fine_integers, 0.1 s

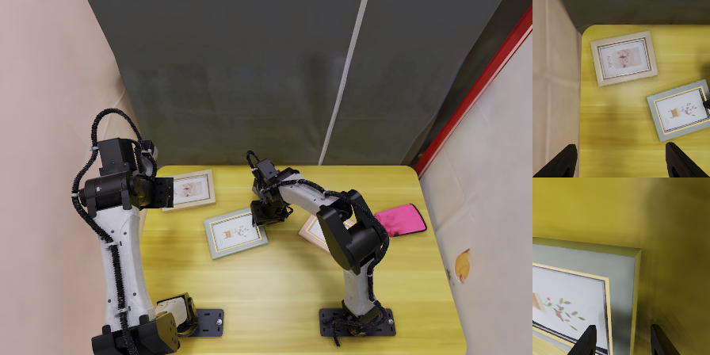R 283 30 23, -9 33 -94, 28 -90 -34, 43. L 259 279 268, 46 0 -89, 1 -100 0, 70. Camera -108 13 966, 51 0 -86, 0 -100 0
28259,3008,2331,-27661,-4211,624,4309,25865,27935,26841,-30494,-132,-7511,7019

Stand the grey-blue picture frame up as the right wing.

27955,3056,1515,-27637,-4151,835,4406,25840,27910,27324,-30367,-26,-7846,7010
